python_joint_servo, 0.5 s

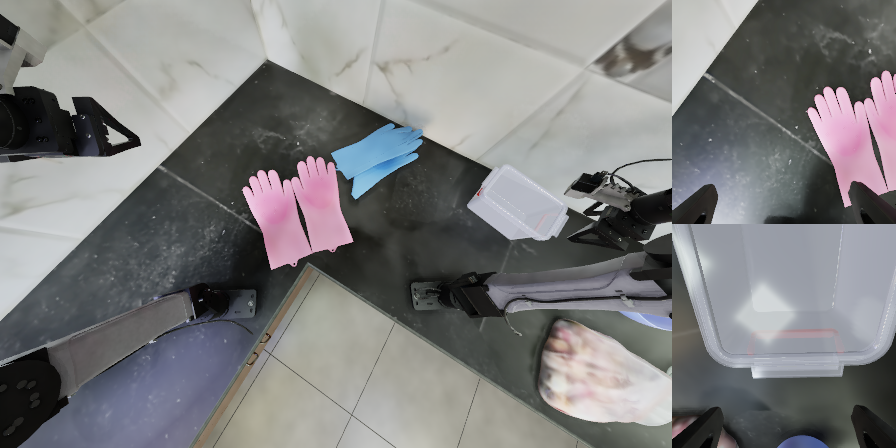R joints -62 104 91 -77 1 -105, 158 -607 139, -1 1 -100, 68 -74 -1, 91. L joints 13 76 99 -84 7 10, 272 357 318, 47 0 -88, 3 -100 2, 92. Camera 55 5 566, 28 -3 -96, -4 -100 2
right.servo_j([-1.088, 1.819, 1.588, -1.339, 0.016, -1.834])
right.gripper.move(0.091)
left.servo_j([0.233, 1.327, 1.722, -1.472, 0.125, 0.170])
left.gripper.move(0.092)

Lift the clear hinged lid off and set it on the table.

right.servo_j([-1.096, 1.839, 1.530, -1.261, 0.017, -1.852])
right.gripper.move(0.092)
